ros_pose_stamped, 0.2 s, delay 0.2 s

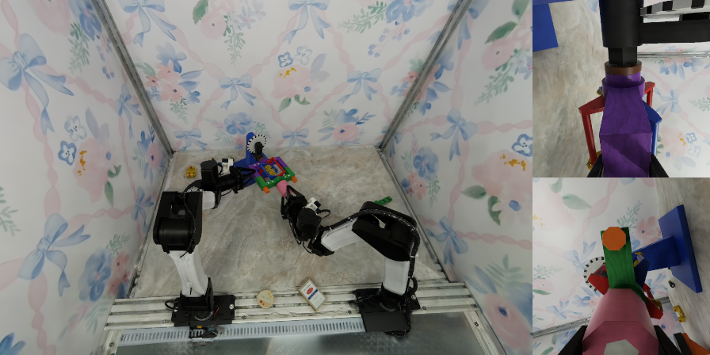R 360 5 151, 97 24 -4, -11 30 -95, 46. L 449 141 162, 48 -86 -17, 8 -16 98, 28. Camera -123 113 859, 62 -3 -78, -5 -100 1
right_pose: {position: {x: 0.3601, y: 0.0055, z: 0.1510}, orientation: {x: -0.489, y: 0.528, z: -0.337, w: 0.607}}
right_gripper: {position: 0.0458}
left_pose: {position: {x: 0.4489, y: 0.1405, z: 0.1623}, orientation: {x: 0.742, y: 0.189, z: 0.165, w: 0.621}}
left_gripper: {position: 0.0279}

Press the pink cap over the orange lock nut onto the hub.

right_pose: {position: {x: 0.3581, y: 0.0042, z: 0.1458}, orientation: {x: -0.506, y: 0.526, z: -0.327, w: 0.600}}
right_gripper: {position: 0.0004}
left_pose: {position: {x: 0.4489, y: 0.1405, z: 0.1623}, orientation: {x: 0.742, y: 0.189, z: 0.165, w: 0.622}}
left_gripper: {position: 0.0222}
